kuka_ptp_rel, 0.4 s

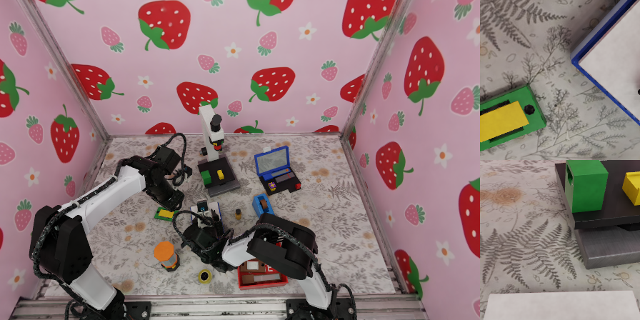R joints 67 115 52 30 51 26, 297 53 65, 92 17 -34, 19 -98 2, 42. L joints -25 97 79 -63 2 10, 307 155 123, 14 -10 -98, -58 -81 0, 42. Camera -141 -67 884, 64 -1 -77, -2 -100 -1

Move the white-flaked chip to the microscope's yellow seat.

R: PTP_REL {A1 0.03, A2 0.59, A3 -0.17, A4 0.71, A5 0.02, A6 0.03}
R: GRIP(41.9)
L: GRIP(41.5)
